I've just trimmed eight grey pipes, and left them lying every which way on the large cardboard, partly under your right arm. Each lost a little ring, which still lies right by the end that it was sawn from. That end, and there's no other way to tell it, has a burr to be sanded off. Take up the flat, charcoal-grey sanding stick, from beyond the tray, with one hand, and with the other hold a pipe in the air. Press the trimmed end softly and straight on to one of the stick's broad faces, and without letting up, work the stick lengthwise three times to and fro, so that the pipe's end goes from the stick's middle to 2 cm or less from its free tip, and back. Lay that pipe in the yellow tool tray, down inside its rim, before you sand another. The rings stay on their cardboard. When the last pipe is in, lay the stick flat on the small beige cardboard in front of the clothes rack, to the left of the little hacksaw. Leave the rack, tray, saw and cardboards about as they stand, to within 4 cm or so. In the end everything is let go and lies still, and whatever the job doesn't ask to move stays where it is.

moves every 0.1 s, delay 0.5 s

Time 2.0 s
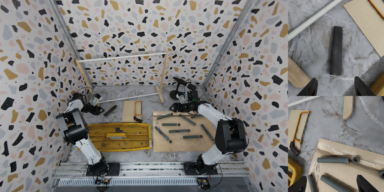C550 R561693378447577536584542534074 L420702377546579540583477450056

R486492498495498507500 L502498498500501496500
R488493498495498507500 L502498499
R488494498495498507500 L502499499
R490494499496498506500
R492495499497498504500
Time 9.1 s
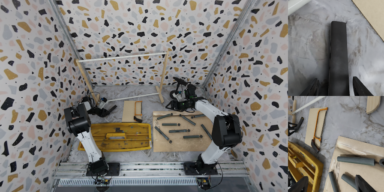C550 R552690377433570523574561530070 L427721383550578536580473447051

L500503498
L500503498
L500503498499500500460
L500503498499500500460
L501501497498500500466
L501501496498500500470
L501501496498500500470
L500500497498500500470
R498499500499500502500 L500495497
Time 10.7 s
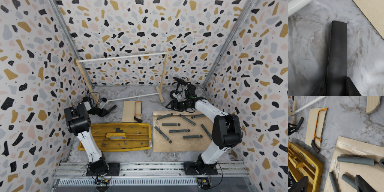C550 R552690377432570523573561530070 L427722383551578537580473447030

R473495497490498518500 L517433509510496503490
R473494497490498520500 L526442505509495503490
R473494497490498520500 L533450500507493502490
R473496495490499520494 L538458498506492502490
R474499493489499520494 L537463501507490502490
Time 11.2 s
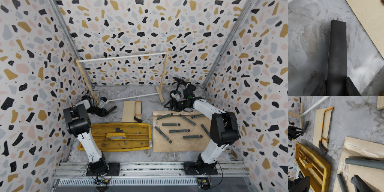C550 R547690378425563519566572524064 L429715379551581529580467450030

R474501492488499520500 L536464503508489503490
R481500495491499515500 L523467509509491502490
R482498496492499515500 L523466510510490502490
R481497496492500516500 L527466509510489502490
R478499494491500518500 L534465505510489502490
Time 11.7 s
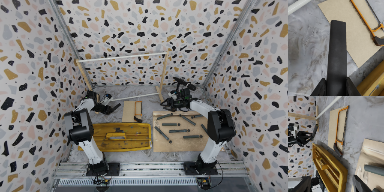C550 R538688379414548515550585516060 L442703375548583529583469453030

R482501493493499514500 L527464509511492501490
R483498495494500514494 L525463510512490500490
R483494497495501515494 L527465509511489500490
R480495497494502517500 L535464505510488500490
R484498495495500514500 L529464508511491499490
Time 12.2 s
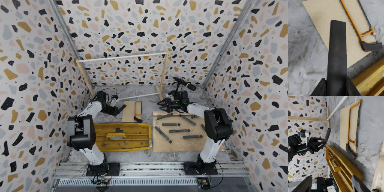C550 R531688379407533513534594506059 L455701370542586529588471462030

R487496496496501512500 L527464509511490498490
R489493497498502512500 L528464509511488498490
R488494497497503512500 L537462506511488499490
R490499496497502509500 L531461508512491497490
R493500496497502507500 L530458510512489496490
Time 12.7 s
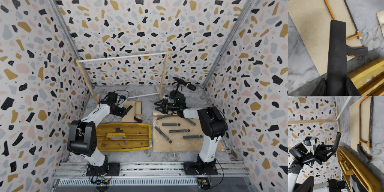C550 R524689379403518514518598497053 L469697366536588530591474467030

R497499498499502505500 L530455512512488496490
R498501498499503504500 L535453511512488496490
R498505497498502503500 L533456510511491495490
R498507497498502502500 L524463510509490495490
R499508497 L519468510508491496490
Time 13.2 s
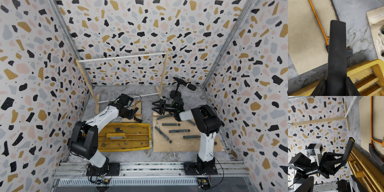C550 R519687378401506514505600492053 L482697361530590530594478474030

R500508497 L518471510507492496490
R500508497 L520471509508494496490
R500509496 L517470510508494495490
R500508497 L515470510508495495490
R500505498 L512470512508496495490
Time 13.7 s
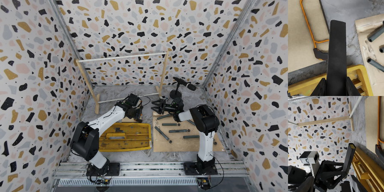C550 R518685379401501515500600492053 L493691360526590535596480481030

L512471512509496495490
L513471511509496494490
L515471510508497494490
L514471511508497494490
L512471512509497494490
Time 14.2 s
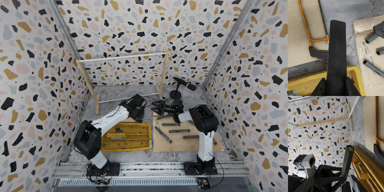C550 R518687378401501516500600491053 L498690359522591535597481486030

L509472512509498494490
L508472512509498494490
L508472512509498494490
L508472512509499494490
L508474511508499494490
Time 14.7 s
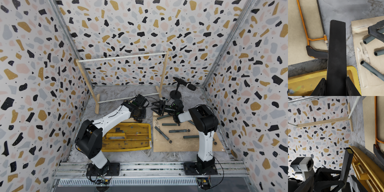C550 R518687378401501517500600491053 L500690358521591536598482488030

L506479509507500495490
L504484506505500496490
L502488503504500497490
L502493502
L501498501
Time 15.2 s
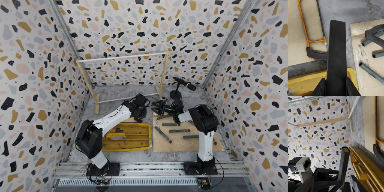C550 R518687378401501517500600491053 L501688359521590538598481489030

hold
hold
L500502500
L500502499
L500502499
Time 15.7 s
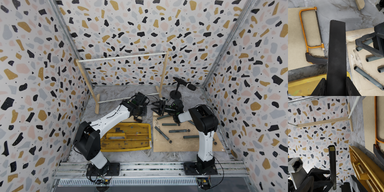C550 R518687378401501517500600491053 L502683361525587543597478489030

L500502500
L500502500
L499502500
L499502500
R496499501 L500502500
R492499501501501500500
R482498503502501501500
R474497507503503502500
R479496509503503502500
R480494512503504502500
R483491514503504502500
R483491514503504502500
R484494513502503501500
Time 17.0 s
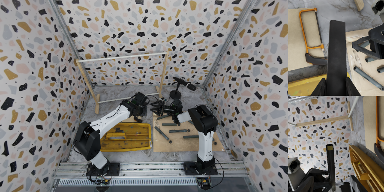C550 R514688377401501516500600491053 L502683361525587543597478489030

R486498510
R491499510
R495499509
R498498508
R498497507501502501460
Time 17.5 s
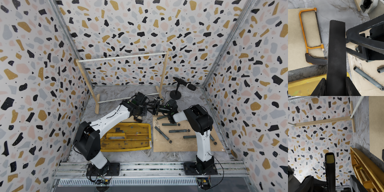C550 R506687378401500517499600493053 L502683361525587543597478489030

R498497507501502501460
R498497507501502501465
R498497506501502501485
R499498505501502501486
R500498504500502500486
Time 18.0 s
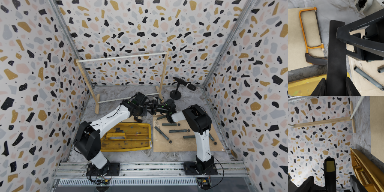C550 R504687379402500517499600493044 L502683361525587543597478489030

R500498504500502500486 L501500498
R501498504 L501500498499501500522
R501498503 L501500498499500500522
R501499503 L500500498499500500520
hold
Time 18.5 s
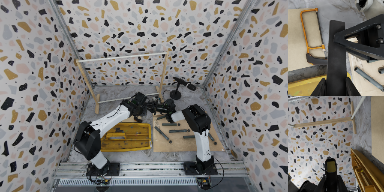C550 R503687380402500517499600493014 L502683362524587544597478489030

R500500495 L499501499
R499499495
R500499495 L499501499499500499500
R500499495 L499501500499500498500
R500499496 L499501499498499494500
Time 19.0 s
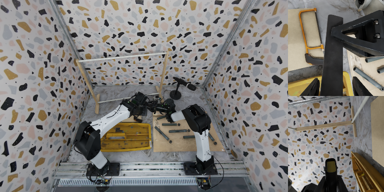C550 R504687382402500521498600493014 L503683362525587543597477489050

R500499496 L499501499497499490500
R500499497 L499501499496498484500
R500499498 L498499499495498479500
L500494499496498475500
L503489499497498472500
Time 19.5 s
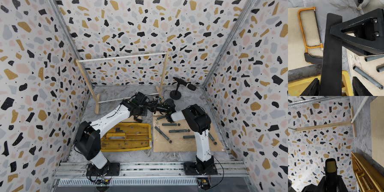C550 R504687382402500521498600493014 L503683361526587542596477488050

L506488499497499470500
L507488499497499469500
L507488500497499469500
L507486499497500469500
L507484499498500469500
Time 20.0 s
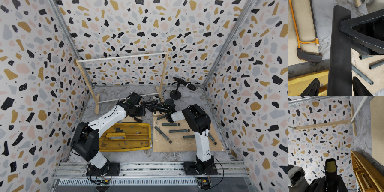C550 R503687381402500520499600493014 L501686360540585535591460495050

L506483499498500469500
L505483499499500468500
L505483500499500468500
L504482500500500468500
R501498500 L503481500500499469500
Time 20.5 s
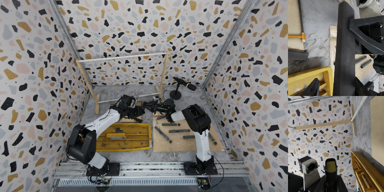C550 R503687381402500520499600493014 L501686360564571530573432505051

R500498500 L503481500500500469500
R500498500 L503482500500500469500
R500498500 L503484501501501471500
R500498501 L502483500502501474500
R500498500 L501479500504501479500
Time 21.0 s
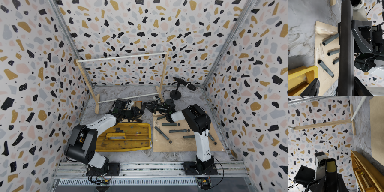C550 R503687381402500520499600493014 L501685359583548528546412514051

R500498500 L499479499505500484500
R500498500 L498480499506500489500
R500498501 L497486498506500493500
R500498501 L496491497505501496500
L496496497503501498500
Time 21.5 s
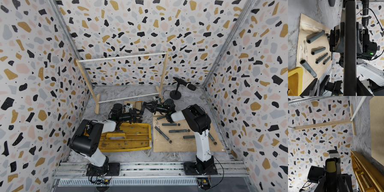C550 R503688381402500520499600493014 L502685359593522528516404523051

L496499496502501499460
L497500497502500499460
L499500498502500500466
L499498499502500500485
L500498500501500500486
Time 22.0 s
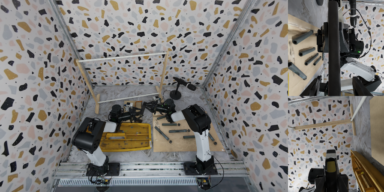C550 R503687381402500520499600493014 L502680360595511529506402520051

L500498500501500500486
hold
hold
hold
hold
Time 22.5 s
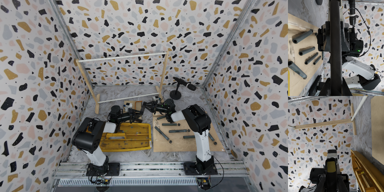C550 R503687381402500519499600493014 L501680359595510529505402519014

R500501500500500500533
R500501500500500500533
R500501500500500500526
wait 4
R505501499
R511501498
R524501494
R538502491
R534500492
R531499492502503495500
R528501489502504489500
R524506489501507482500 L500501502501500501490
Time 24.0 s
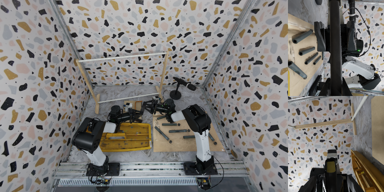C550 R504687380402500519499600494045 L501680359595510529505402519014

R519512493500509478500 L500501504502500501490
R516523497497512475500 L500503509504499503490
R515534498494515473500 L500504513506499505490
R516539497491516472500 L500506521509499509490
R516539496491516471500 L500510527511498511490
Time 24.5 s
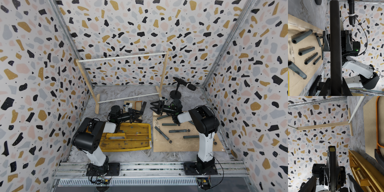C550 R516685378403504523503600495045 L501680359595510529505402518014

R516536495491517471500 L499515531513498515490
R517532497491517471500 L498522533513498517490
R518526499491518472500 L497525533514499520490
R519521501492518473500 L496526533515500521490
R520520500492519473500 L495526530515502522490
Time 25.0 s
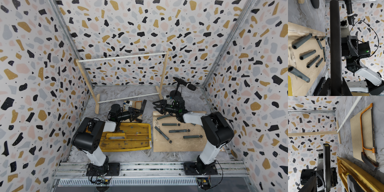C550 R521684378411526536527596496045 L502679362595511529509401508014

R521521498491519473500 L494527528515503522490
R523521498490519474500 L494527525514504523490
R524520497489520474500 L493527523514505523490
R525519497488521475500 L493527521514506523490
R525521496487522475500 L492527520514507523490
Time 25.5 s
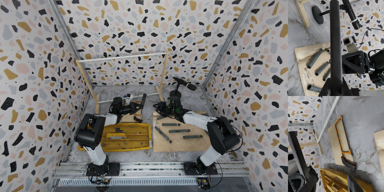C550 R524690376430554547552584482045 L501681373592521534527405485014

R526527495485523475500 L491527517513509523490
R528533493483523474500 L490526515512510523490
R529533491482523475500 L490525512511511523490
R530530489483523475500 L490525510511512523490
R530527488483524475500 L489525507510513522490
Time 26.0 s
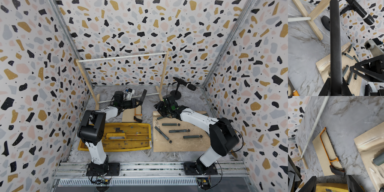C550 R527690376456572554566567466045 L500685383587534536547421461014

R530526487483524475500 L489525505509514522490
R530525486482524475500 L488524503509515521490
R532525484482523475500 L488523502508516521490
R533523483481523475500 L487522499508518521490
R534522481481523475500 L487521497507519520490
